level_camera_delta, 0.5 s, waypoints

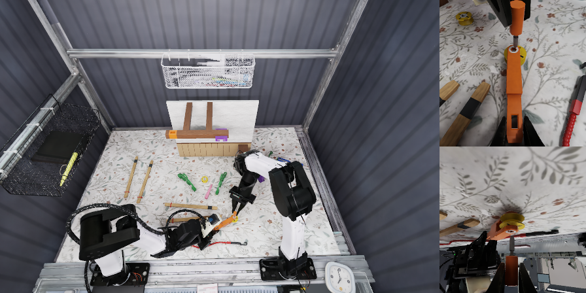R 65 819 333, -32 77 -55, 87 0 -50, 13. L -20 876 282, 70 58 41, 50 1 -87, 15. Camera 891, 0 77 64, 100 0 0

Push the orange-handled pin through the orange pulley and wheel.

R500503501501499501487 L500500500500500500486
